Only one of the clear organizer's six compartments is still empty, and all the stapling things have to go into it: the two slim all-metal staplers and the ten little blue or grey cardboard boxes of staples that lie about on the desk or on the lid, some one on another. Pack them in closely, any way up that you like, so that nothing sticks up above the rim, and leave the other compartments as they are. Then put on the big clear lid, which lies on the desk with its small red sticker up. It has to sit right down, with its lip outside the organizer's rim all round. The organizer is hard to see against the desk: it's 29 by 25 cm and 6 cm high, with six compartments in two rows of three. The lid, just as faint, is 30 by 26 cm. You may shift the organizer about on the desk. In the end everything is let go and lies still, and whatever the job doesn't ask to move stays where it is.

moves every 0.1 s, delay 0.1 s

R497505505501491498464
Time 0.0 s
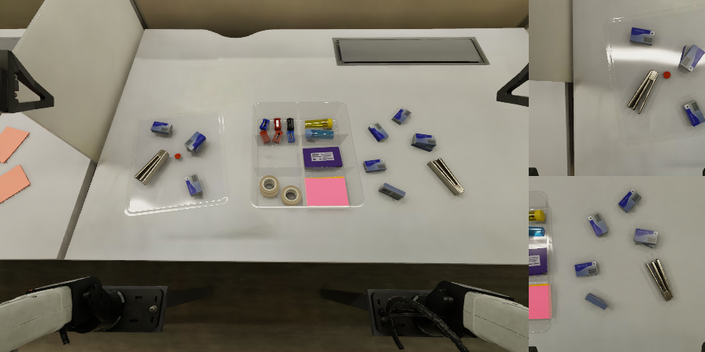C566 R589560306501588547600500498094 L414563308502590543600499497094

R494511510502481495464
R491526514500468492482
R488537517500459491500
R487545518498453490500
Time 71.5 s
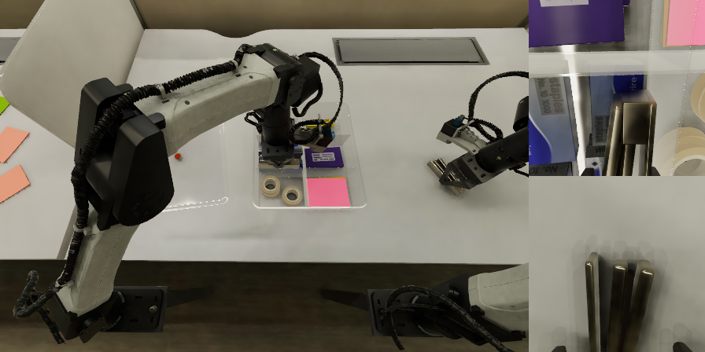C566 R616634310493599508589503546062 L509628317510599490500490401029

R499505503 L502499503
R499505503 L502499502
R499505502 L501499502
R499504502 L501498501
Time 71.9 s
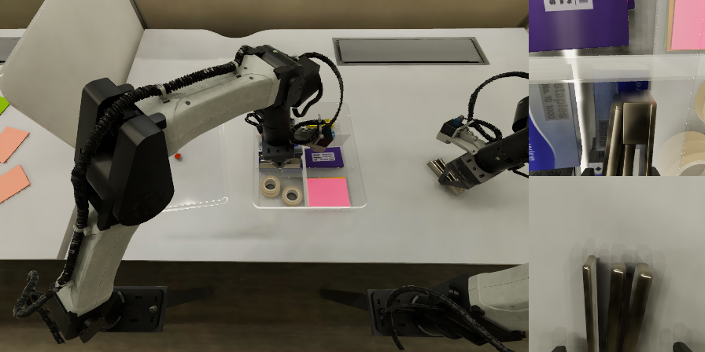C566 R616635311493599509589502546062 L509629318510599490500490400029

R499502502 L501497501
R499501502 L501496501
L501496501
L501496501
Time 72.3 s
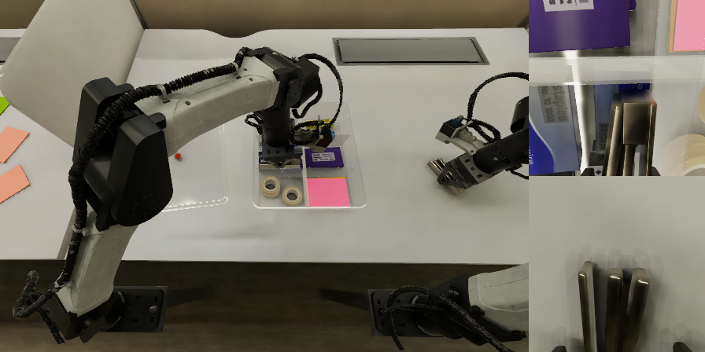C566 R616635311494599510589501545062 L510629318511599491500491400029

L500496500
L500496500
L500496501
L501496501
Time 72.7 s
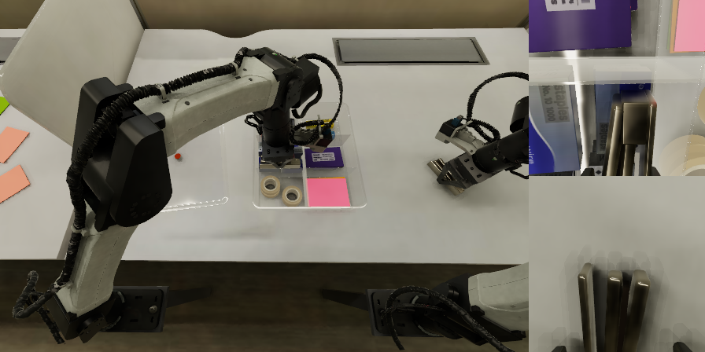C566 R616636311494599510589501545062 L510629318511599491501491400029

L501497501
L501497501
L501497501
L501497501
L500497501
L500497502
L499497502
L499497502
L499497502
L499498502
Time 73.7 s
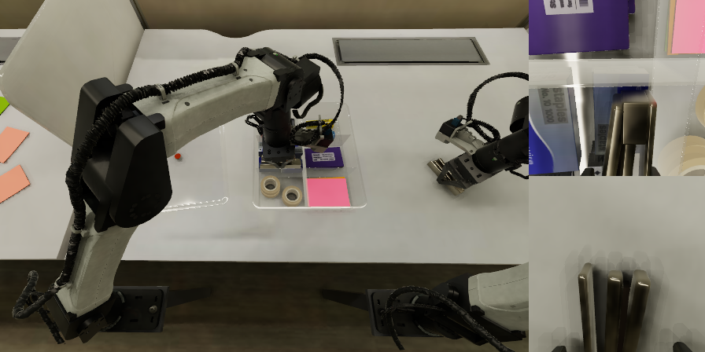C566 R616636311494599510589501545062 L510628318511599492500492400029

hold
hold
hold
R499500499499499500460 L499500500499501500514
R499500498499499500460 L499500500499501500505
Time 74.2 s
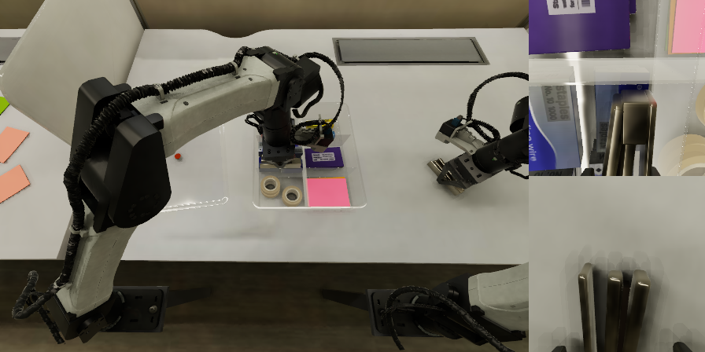C566 R616636311494599510589501545042 L510628318511599492500492400031

R498488498499498500474 L499490499
R497476497499498500486 L499481498499501500495
R484462500499493500486 L499469497499499500500
R472448504500488499486 L498461495499497499500
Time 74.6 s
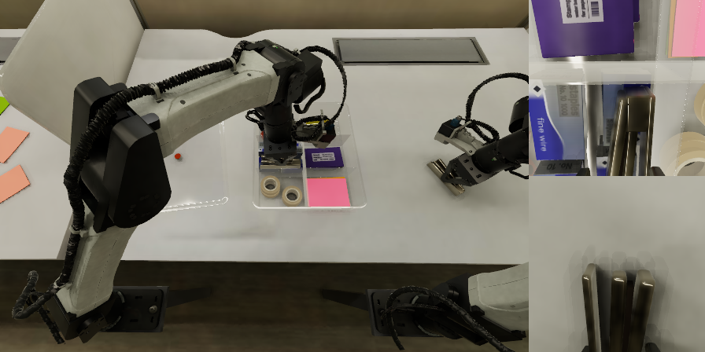C566 R614635310491599506589505546030 L511623319513599494500494400034

R453443511503481498490 L485460498498486496540
R439445513504476498490 L473462501498475493540
R429452509502475499490 L453477503495466493540
R427458506501475499490 L442493508492460493521
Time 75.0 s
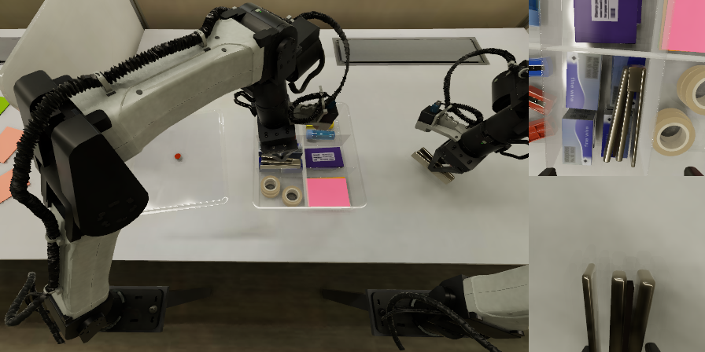C566 R594623314490599504574505567030 L504608319518598499516496401083

R429460507502477499490 L438507511491458493511
R430460510503478499490 L440513511491459493500
R429466514505480499490 L443515511493461491500
R427474516505481500490 L444513513496462490500
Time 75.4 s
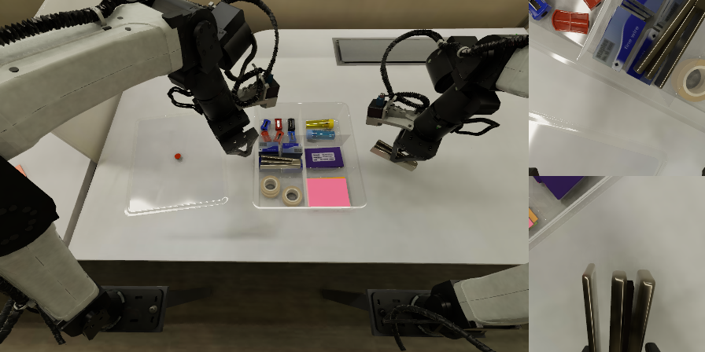C566 R568615318489599502550504586030 L480609322521598501556489418093

R426487514502482499490 L443515513498463489500
R426496512500482499490 L442518512500464489500
R428498512500481499490 L441522509500465490500
R431496513501481499490 L441523509500465490500
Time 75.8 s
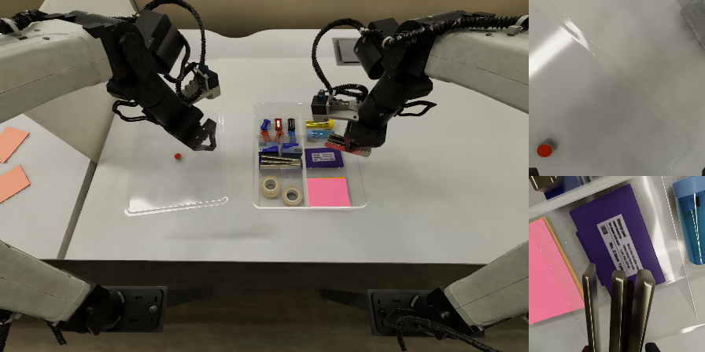C566 R540615322489599499526504596030 L457612324524597509582485445093

R437495514502484500490 L441523509501466490500
R442497514502486500490 L440523509501466490500
R449500512501487500490 L442522510501467491500
R453501511501488500490 L444521511502467491500
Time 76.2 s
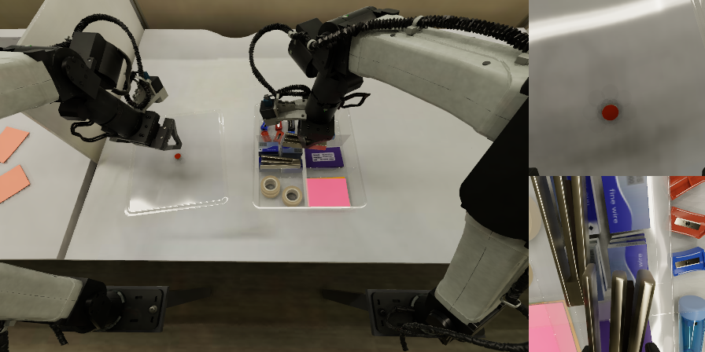C566 R518617326489599498509503600030 L435618325523595519596480480093

R466499509501490500490 L453519510503472491500
R477496507502493500490 L461518508503476492500
R491493504502496500490 L475513507502483493500
R498491504 L486511506502488493500
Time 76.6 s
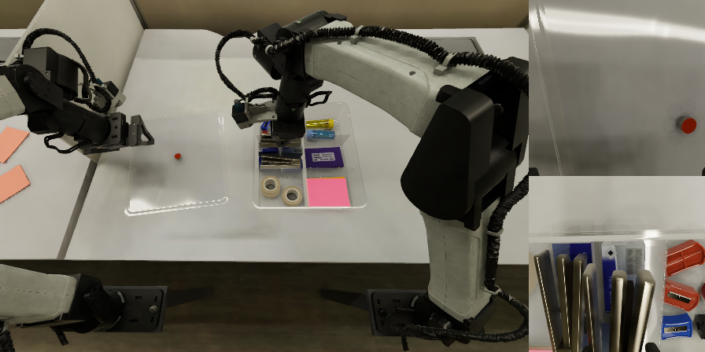C566 R508619328489599497500503600030 L419622328520594527597477506093

R501491504 L496511504501493494500
R500491504 L501512501500496495500
R500491504 L503512500499498495500
R500491505 L503512499499499495500
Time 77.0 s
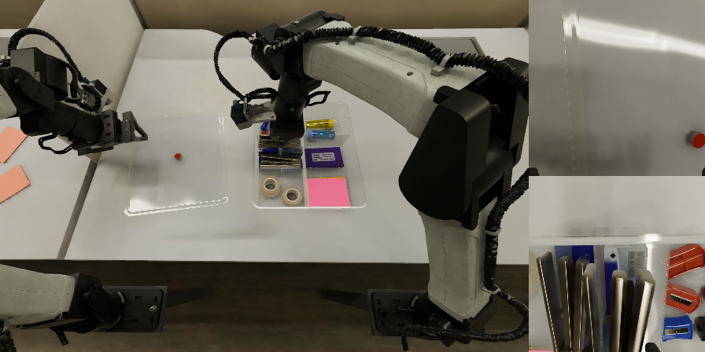C566 R508619328489599497500503600030 L417621329520593530596476511093

R500493504 L503512499499499495500
R501495503 L503512499499499496500
R502498502 L502511499498499496500
R502498502 L502509499498500497500
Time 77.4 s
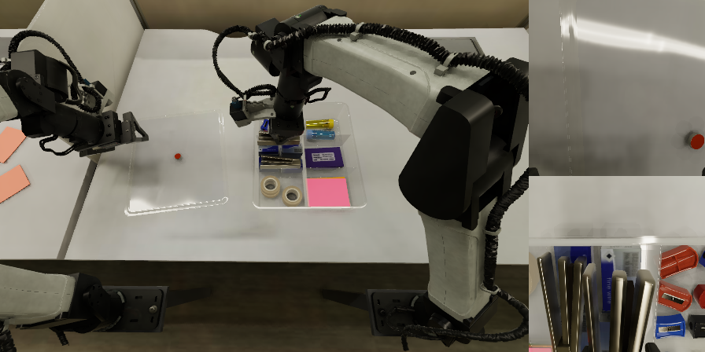C566 R508618328489599498499502600030 L418622329522593531596473511093

R501498502 L501508500
R501499502 L501507499
L501504499
hold
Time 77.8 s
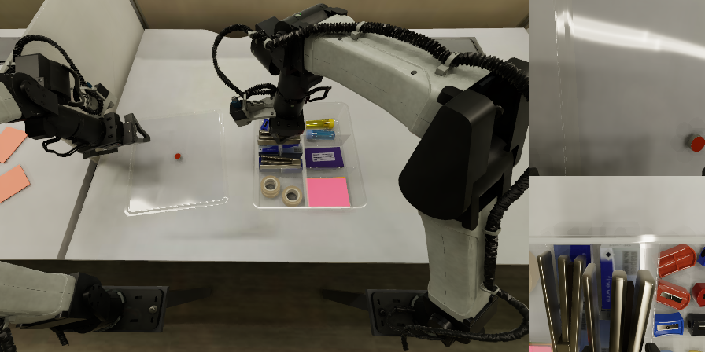C566 R508617329489599498499501600030 L418624329524593529595472512093

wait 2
R500505500
R500509500
R500515500
R501520500
R501522500
R501520502
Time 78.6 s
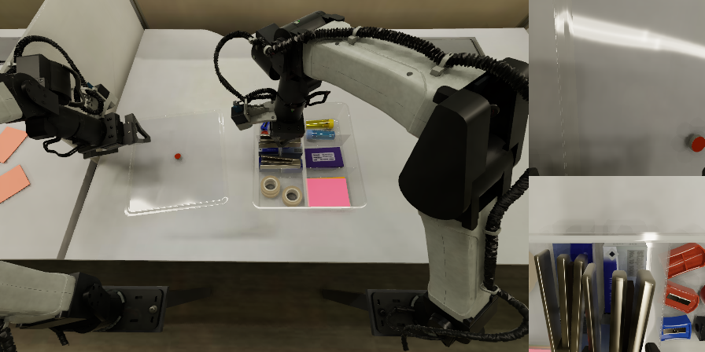C566 R509621327491599497499503600030 L418624329524593529595472512093

R499513503
R498507504502500502490
R497503504502500502490
R497503503
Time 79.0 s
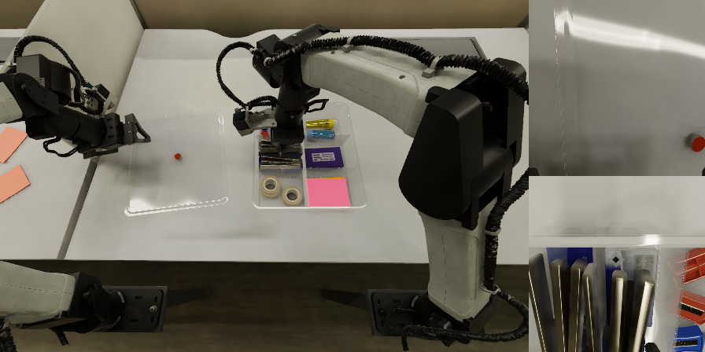C566 R509624327491599497499503600030 L418624329524593529595472512093

R497503503
R498503503
R498503502
R499503500
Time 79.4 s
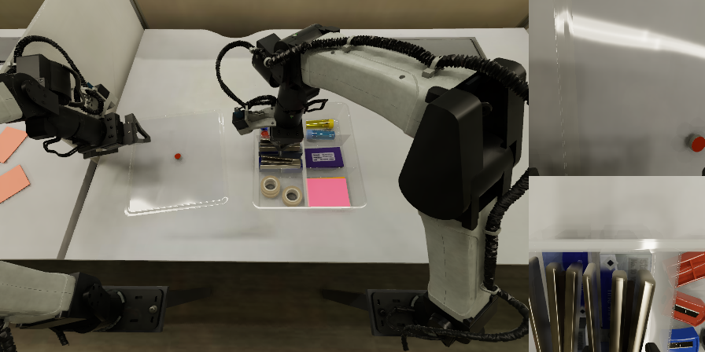C566 R508624328490599498499502600030 L418624329524593529595472512093

hold
hold
hold
hold
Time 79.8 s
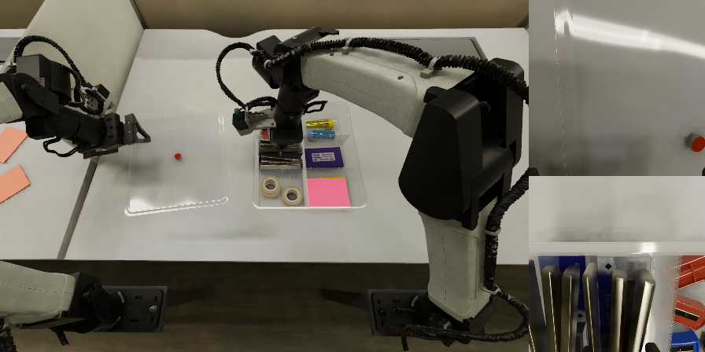C566 R508625328490599498499502600030 L418624329524593529595472512093

hold
R500499499500500500514
R501499498500500500505
R502488497499500500500
R503477496498501499500
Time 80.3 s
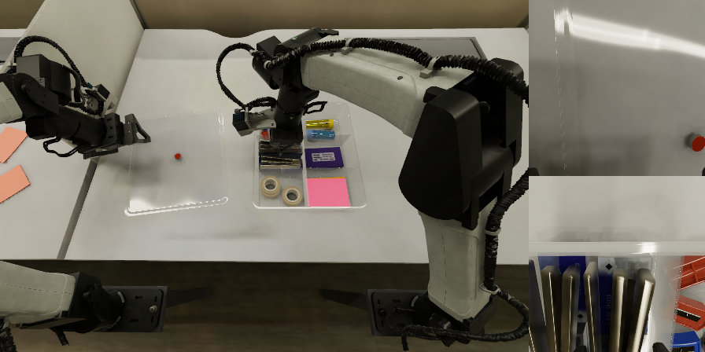C566 R509626328490599498499502600034 L418624329524593529595472512093

R494459495497508500540
R486445494496514501540
R473456498495533509540
R463479496492548515520
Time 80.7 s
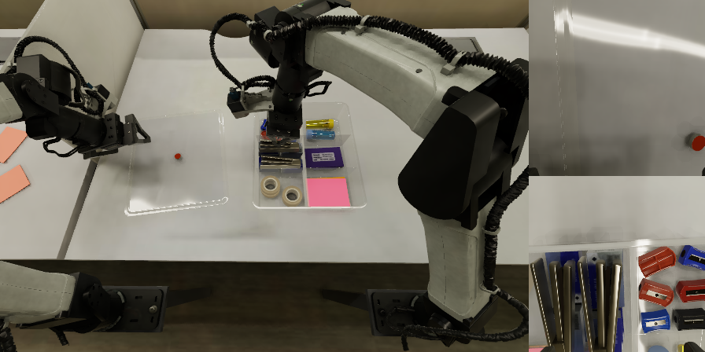C566 R504608333483598506510496599084 L418624329524593529595472512093

R456502490487556516510
R448501494489559517500
R442492499492561519500
R441490502494562520500
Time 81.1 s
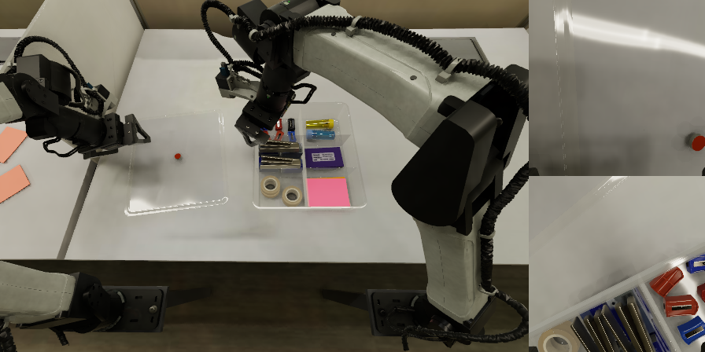C566 R492610329475597507558510581093 L418624329524593529595472512093

R443492503493563521500
R445492504494564521500
R448498505495559520500
R451504506496555519500
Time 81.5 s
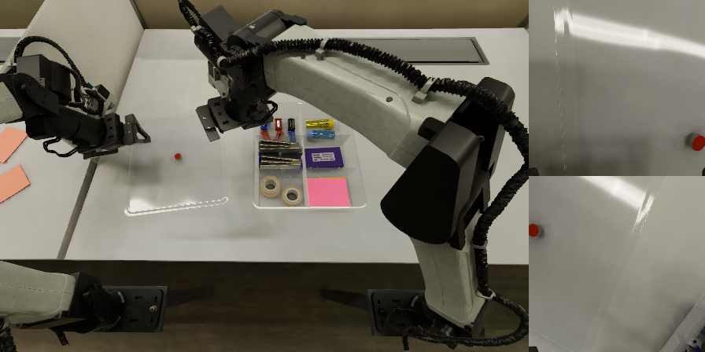C566 R476608327465592518589526538093 L418624329524593529595472512093

R462526504497536511500
R471547501498519504500
R483551502499509500500
R491545503499506498500
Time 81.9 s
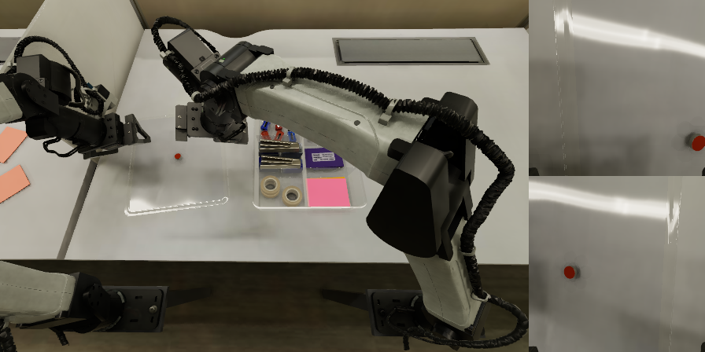C566 R467617324464591522593533514093 L418624329524593529595472512093

R492524506502505500500
R491508508504504502500
R492504507504503502500
R494505505503503501500
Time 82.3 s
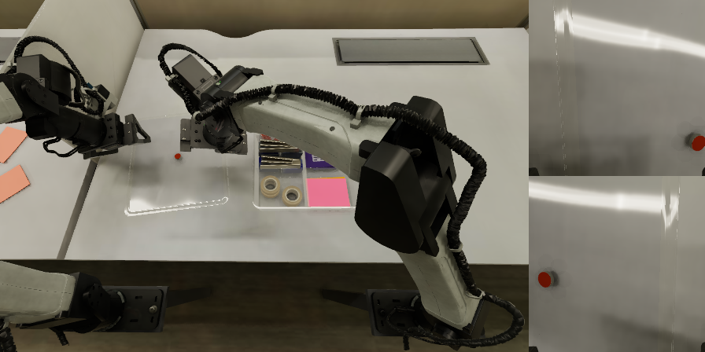C566 R467622325465591522594533512093 L418624329524593529595472512093

R495505504502503500500
R495505503502503500500
R496505502
R496505502
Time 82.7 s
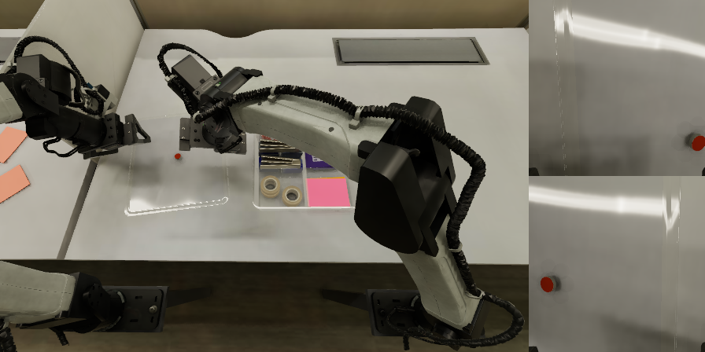C566 R466622325465591524594533511093 L418624329524593529595472512093

R498503502
R500502502
hold
R499497501
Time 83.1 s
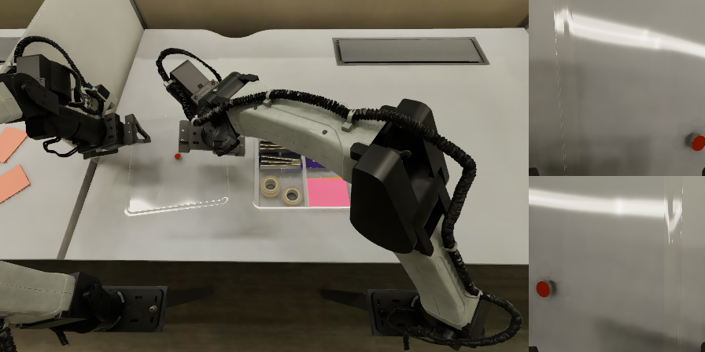C566 R466624325466591524594533511093 L418624329524593529595472512093

R499497501
R500497501
R500497501
R500497501
R500497501
R500497501
R500497501
R500497501
R499498501
R500498500
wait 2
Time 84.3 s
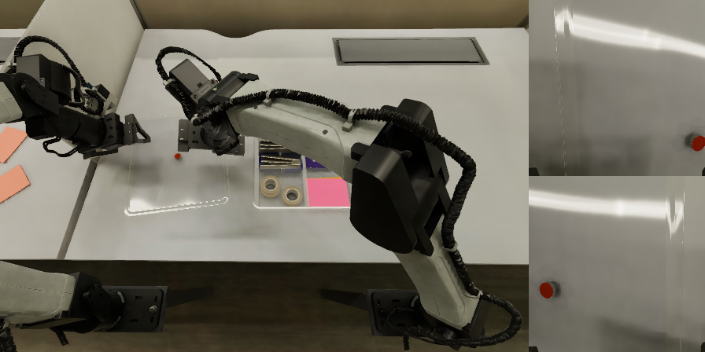C566 R465623326465590525594533511093 L418624329524593529595472512093

hold
R502507502500498500500 L499509500
R503514504500497500500 L499517500501499500500
R502520503 L500523500
R501527500499497499500 L501526499
R502528499 L501523499
R502527499 L501518500
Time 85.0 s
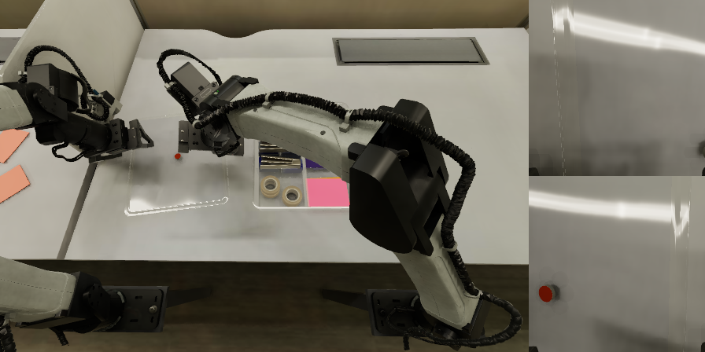C566 R464626326464590526593534512093 L418630328524593528595472512093

R503526498 L500512500
R504525498 L500508500
R504521498 L500507499
R504518498 L501507498
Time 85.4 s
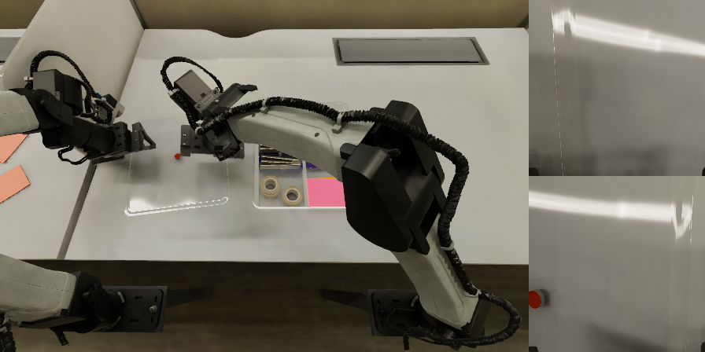C566 R465629326464590526593534513093 L418632329524593530595472512093

R503516498 L501507497
R504515498 L501507496
R504516497498498498500 L501506497
R504514497498499498500 L500503499
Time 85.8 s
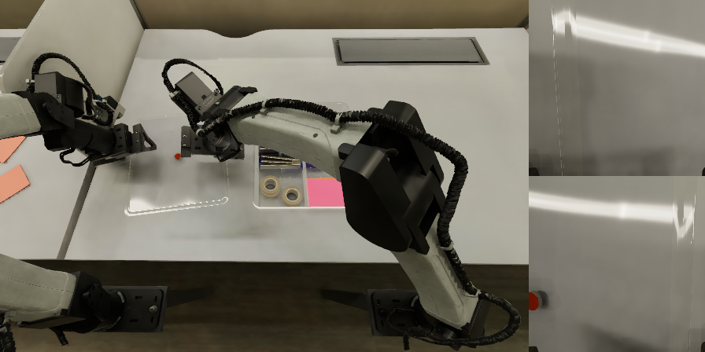C566 R465631326464590525593534513093 L418633328524593529595472512093

R503510499
R502503500
hold
hold
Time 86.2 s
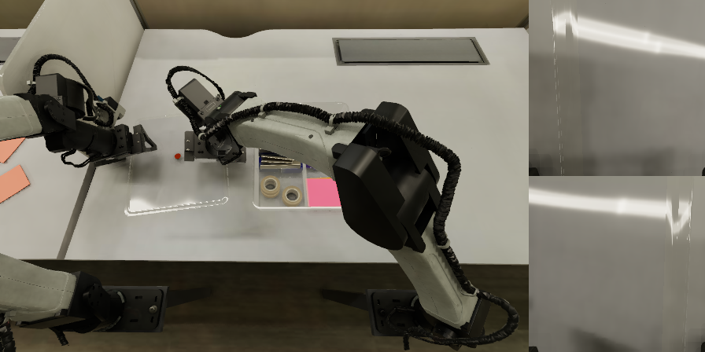C566 R465633326465591524594533513093 L418633328524592530595472513093

hold
hold
L506500500
L511500501
L517500502
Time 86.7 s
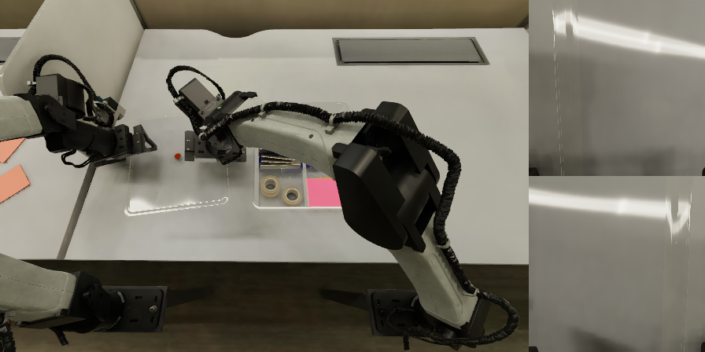C566 R465633326465591524594533513093 L419634328523593530595472513093

L522499504
L519498504
L515498504
L516497503
